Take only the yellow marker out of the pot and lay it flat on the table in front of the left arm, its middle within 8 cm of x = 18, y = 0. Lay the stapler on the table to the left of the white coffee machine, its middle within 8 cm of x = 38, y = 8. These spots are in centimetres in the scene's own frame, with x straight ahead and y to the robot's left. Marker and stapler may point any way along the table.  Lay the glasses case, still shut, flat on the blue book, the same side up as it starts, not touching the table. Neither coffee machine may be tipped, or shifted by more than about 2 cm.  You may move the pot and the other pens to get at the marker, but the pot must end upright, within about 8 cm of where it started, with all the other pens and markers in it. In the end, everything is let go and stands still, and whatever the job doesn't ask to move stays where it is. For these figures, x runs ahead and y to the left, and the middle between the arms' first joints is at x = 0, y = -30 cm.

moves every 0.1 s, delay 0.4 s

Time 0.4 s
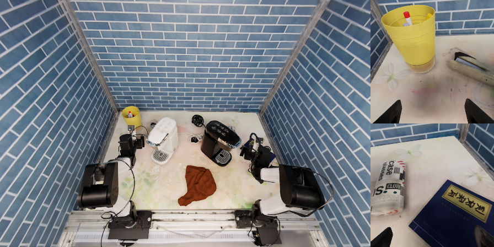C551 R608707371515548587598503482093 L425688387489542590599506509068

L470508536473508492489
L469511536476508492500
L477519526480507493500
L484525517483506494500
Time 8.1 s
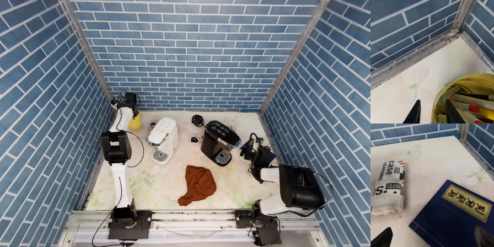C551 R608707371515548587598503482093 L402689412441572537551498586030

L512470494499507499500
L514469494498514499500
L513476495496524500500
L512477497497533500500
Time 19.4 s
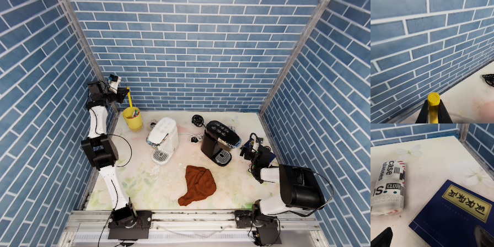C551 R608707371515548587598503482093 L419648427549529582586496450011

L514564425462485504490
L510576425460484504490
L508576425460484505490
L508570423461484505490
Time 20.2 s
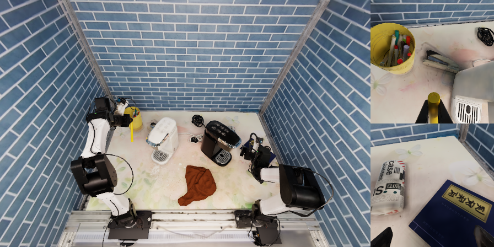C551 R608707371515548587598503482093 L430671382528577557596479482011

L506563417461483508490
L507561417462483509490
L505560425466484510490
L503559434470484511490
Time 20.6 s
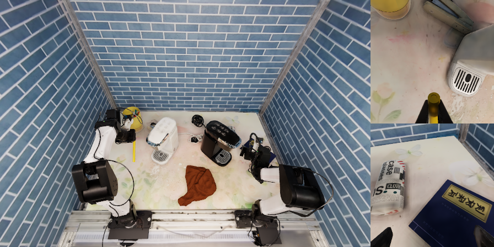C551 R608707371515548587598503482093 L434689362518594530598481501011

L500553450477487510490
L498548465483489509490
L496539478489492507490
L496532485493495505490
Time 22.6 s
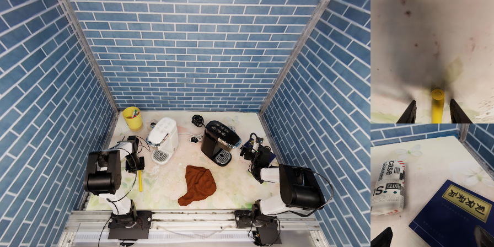C551 R608707371515548587598503482093 L437725335504599489596499528041

L500501494
L501501494
L501501494
L501501495
L501501495
L500501495
L501501495
L501501495
L501501495
L501501495
L501501496
L501501496
L501501496
L501501496
L499484501500499499500
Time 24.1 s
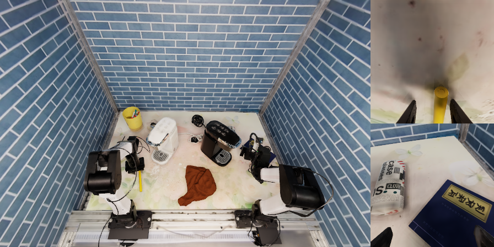C551 R608707371515548587598503482093 L437725334503599488596500528041

L498467506501498498500
L492453532507495497512
L487442562516492496512
L486444582521490495515
L489453583520490494509
L498464582517490493513
L503466584517490493509
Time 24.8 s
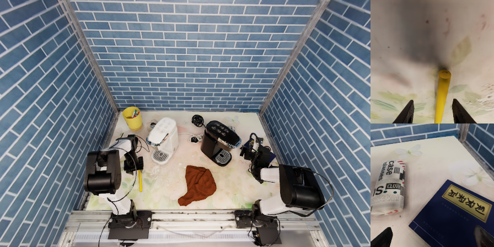C551 R608707371515548587598503482093 L435716337504599486595500531052

L511463587518490494513
L518461589520490496509
L528462587520490497514
L535465585520490498509
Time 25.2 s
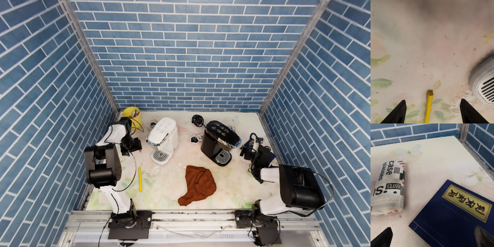C551 R608707371515548587598503482093 L431705359508600500592493539067

L539474582518489499505
L540483580516489501500
L536505563510488502500
L533523547504487503500
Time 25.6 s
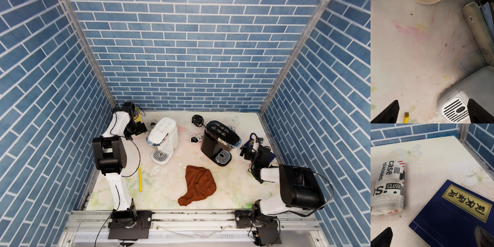C551 R608707371515548587598503482093 L437696387508598517587484547086

L522531525499488503500
L514529515498489502500
L506515510500492501500
L504501513504494501500
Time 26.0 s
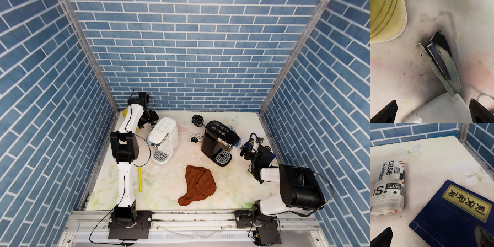C551 R608707371515548587598503482093 L451700406505597524583483553086

L501490517508496500500
L501486517509497500500
L500486517509499499500
L501486517509499499500
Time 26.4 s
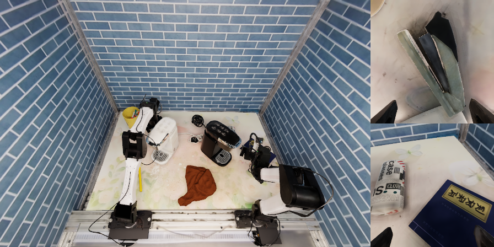C551 R608707371515548587598503482093 L455712405501599514580491560086

L501487517509500499500
L501486517509500499500
L501487516508500499500
L501487514507500499500
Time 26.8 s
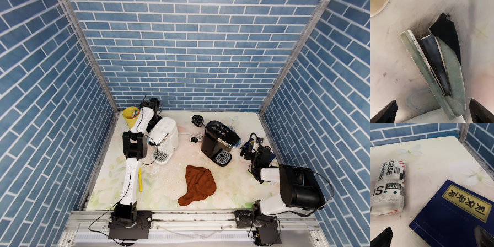C551 R608707371515548587598503482093 L455712406500599513578492562086

L501490511506500500500
L500498505
hold
L499502498
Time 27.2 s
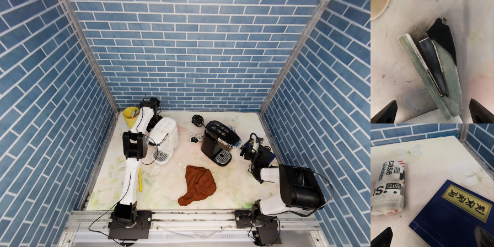C551 R608707371515548587598503482093 L455710408500599517578489562086

L500502497
L500501497
hold
L500497500
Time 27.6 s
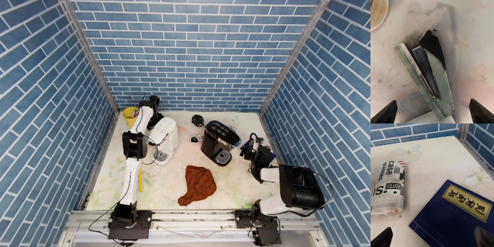C551 R608707371515548587598503482093 L455709410500598521578486561086

L500494501
L500494501
L500494501
L496499507505498502500
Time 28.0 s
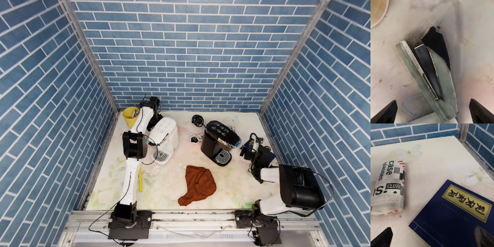C551 R608707371515548587598503482093 L455711409500598519578488562086

L492505512508495505500
L493514513508495505500
L495519515507497504500
L496521515506498502500
L498523513505499501500
L499522509
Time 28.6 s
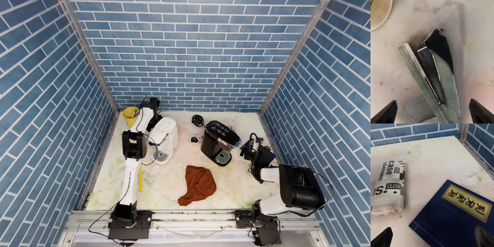C551 R608707371515548587598503482093 L453714410496598521576489564086

L499520506
L499514505
L499513502
L500513499
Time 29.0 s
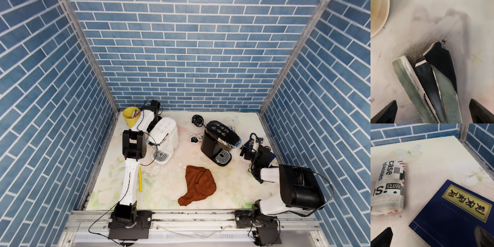C551 R608707371515548587598503482093 L452719413494596526576488564086

L500514498
L499513497
L499513497
L499513497497500500495
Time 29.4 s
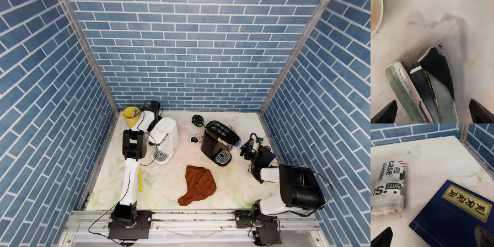C551 R608707371515548587598503482093 L452719414494596529575486564086

L500510498498500500495
L500509499498500500490
L500508499498500500490
L500506499499500500490
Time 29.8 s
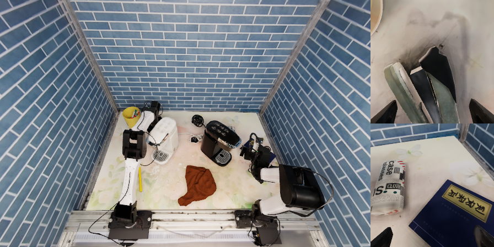C551 R608707371515548587598503482093 L452720414494596528575486564086

L500501500500500500490
L501497501501500500490
L500497501500500500490
L500497500500500500490
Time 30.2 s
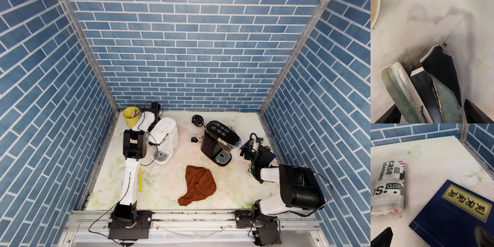C551 R608707371515548587598503482093 L452722414494596526575487564072

L500497500500500500495
L501498500500501500490
L501498500500501500490
L500499500500501500495
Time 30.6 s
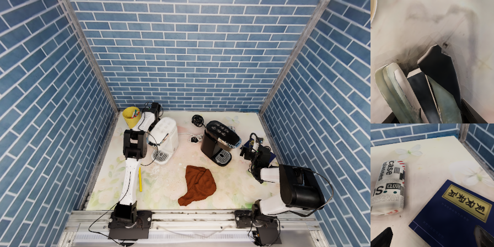C551 R608707371515548587598503482093 L452723414494596527575487565061

L500499500500501500490
L500499500500501500495
L501499500500501500495
L501499500500501500495
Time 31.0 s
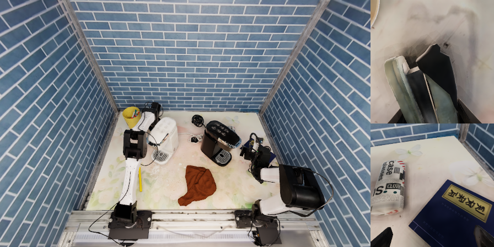C551 R608707371515548587598503482093 L452723414493596526575488565054

L501499500500501500505
hold
hold
L500481501501501500500
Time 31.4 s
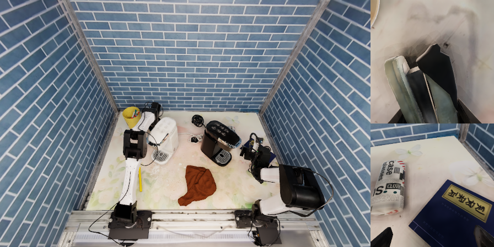C551 R608707371515548587598503482093 L452723414493596526575488565053

L500464502503502500500
L500449509508505502500
L499440516512508503505
L497423521518510505500
L495405527524510506500
L488395517525505506500
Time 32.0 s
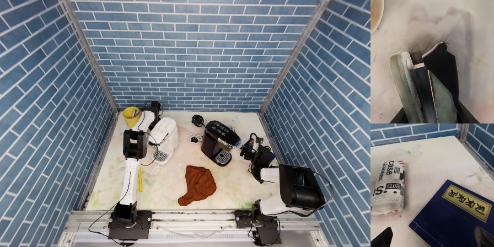C551 R608707371515548587598503482093 L452718414493596526577488563051

L480386508525499506500
L468399484519488504505
L455419463511480502500
L448452443503473500500
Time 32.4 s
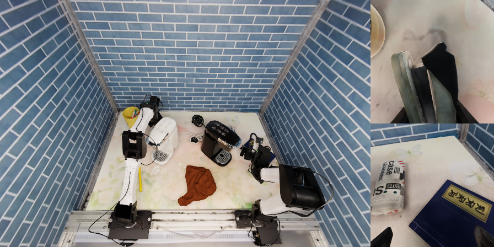C551 R608707371515548587598503482093 L452707418493594535583486554050

L447474437500469498500
L452495434498468497500
L458504438500468496500
L462515445502469496500
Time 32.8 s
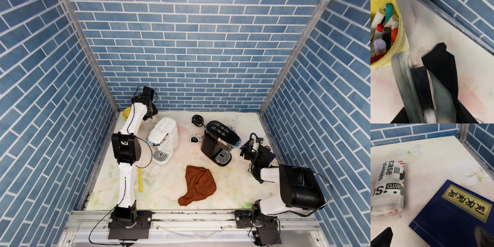C551 R608707371515548587598503482093 L445684411488589544580482558049

L464522452504469496500
L466533463505470496500
L469541471506471496500
L475544483507474497500
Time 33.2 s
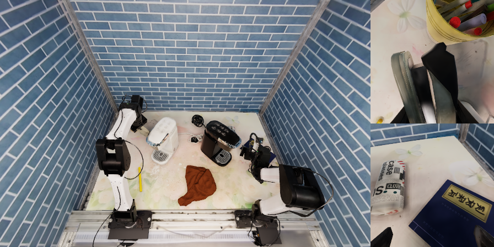C551 R608707371515548587598503482093 L430689384479595525557491582049

L481543492508476497500
L488532504510482498500
L492529509509487499500
L496526509507492499500
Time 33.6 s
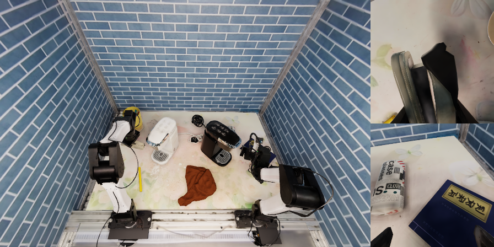C551 R608707371515548587598503482093 L422705369478597513536495593049

L497523507505494500500
L497516505505495500500
L497512504505496500500
L497507503504496500500
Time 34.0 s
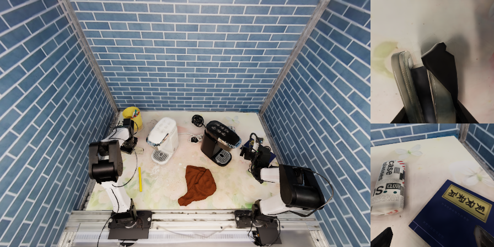C551 R608707371515548587598503482093 L418718367478597513521491597049

L497505501503496500500
L497505501503496500500
L497505501503496500500
L497505501503496500500
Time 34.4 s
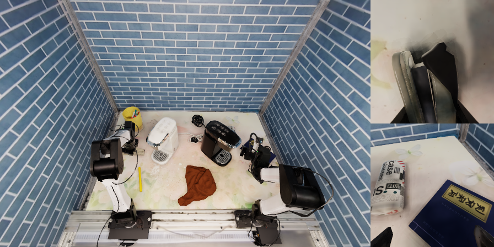C551 R608707371515548587598503482093 L418721368478596515520490597049

L497505501503496500500
L498505501502497500500
L498505500
L498505500
L498505500
L498505500
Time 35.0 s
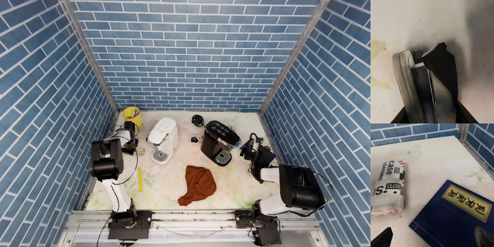C551 R608707371515548587598503482093 L418721368478596516519488598049

L499505499
L499505498
L499505498
L499505498
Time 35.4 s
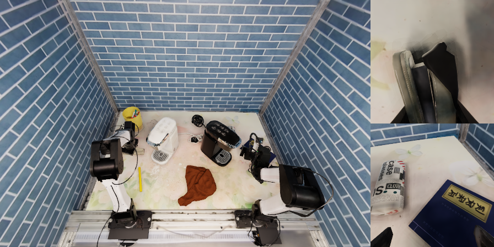C551 R608707371515548587598503482093 L418721368477596516518488598049

L499505498500499500524
L500505498500499500524
L500503497499500500515
L501500497
L501498497
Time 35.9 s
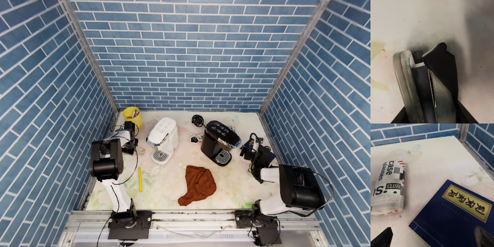C551 R608707371515548587598503482093 L418721369477596517518487598053

L501498497
L503486496
L504473496
L506458496
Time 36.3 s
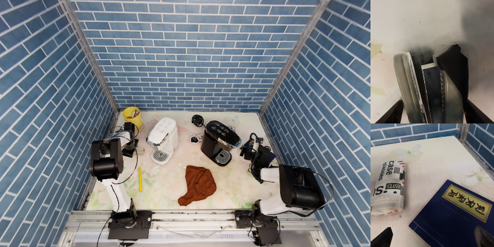C551 R608707371515548587598503482093 L417723369477596518517486598073

L506443499
L505444499
L506454497
L506470494
L505479493
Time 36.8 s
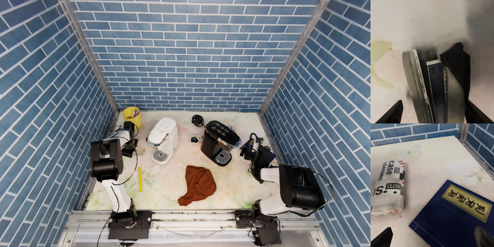C551 R608707371515548587598503482093 L417717367477596515517488598073

L503482496
L502482500
L502482502
L502483503503500500500
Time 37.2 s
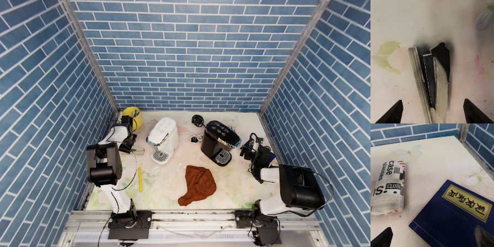C551 R608707371515548587598503482093 L418708367477596516517488598073

L502483503503500500500
L502483504504500500500
L502485504504500501500
L502491502
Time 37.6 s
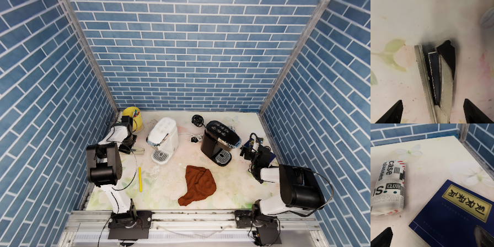C551 R608707371515548587598503482093 L419708366478597513517490598073

L501497501
hold
L499502499
hold
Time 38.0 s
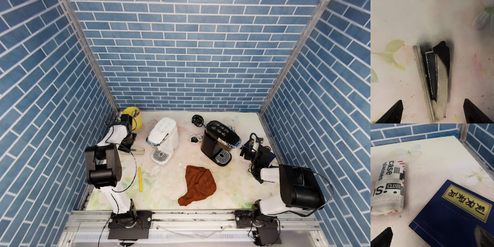C551 R608707371515548587598503482093 L419704367477596517517486598073

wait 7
R496502513492499501500
R493505526485497502500
R486506540475495503500
R482514541466494504500
R475523532458494504500
R472529522453494504500
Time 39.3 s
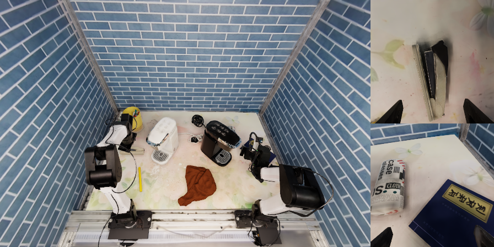C551 R607706375513551585598503483093 L419704367477596517516487598073

R469532511450495504500
R468531503450495503500
R472529492455497502500
R477526482461498501500
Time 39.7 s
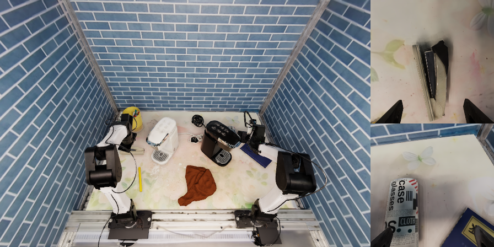C551 R602702395507567574599502489093 L419704367477596517516487598073

R485523473468499500500
R491518473475500500500
R496514476482501500500
R499511481488501500500
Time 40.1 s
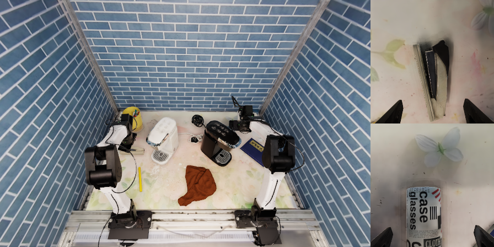C551 R590705408501590544600501496093 L419704366477596517516487598073

R499509485491501500500
R499508489493501500500
R499508491494501500500
R499507493495501500500
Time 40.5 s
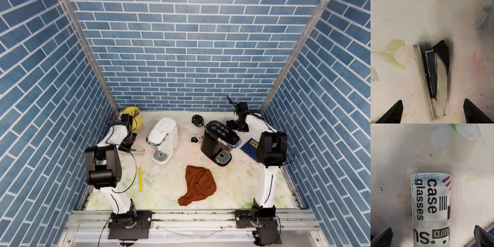C551 R589707404501596530600500496093 L419704366477596517516487598073

R499506494496500500500
R499504496
R499502498
hold
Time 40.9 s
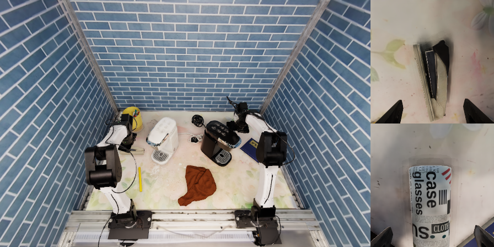C551 R589708402501597526600500496093 L419704366477596517516487598073

hold
hold
hold
R500512505
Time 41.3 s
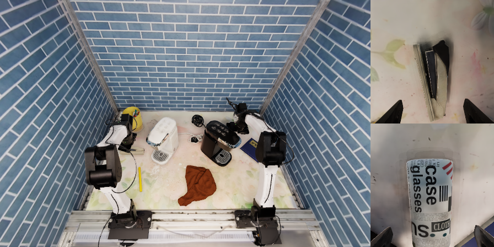C551 R589709401501597524600500496093 L419704366477596517516487598073

R500524510
R500533511
R500535511
R500525509503499500500
R500518506503499500500
R500510504
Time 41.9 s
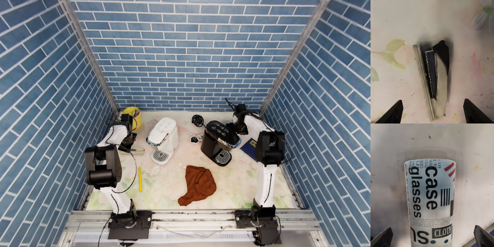C551 R588714401501598522600500496093 L419704366477596517516487598073

R500507502
R500506500
R500506499
R500506498500499500493
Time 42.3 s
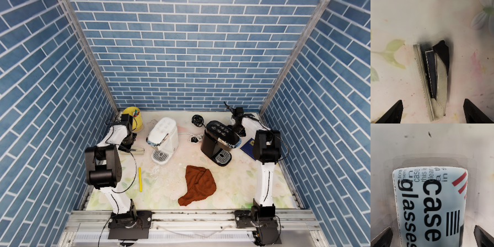C551 R588721404501597523600500496093 L419704366477596517516487598073

R500506497500499500493
R500505498499499500486
R500502499500499500486
R500499501501499500486
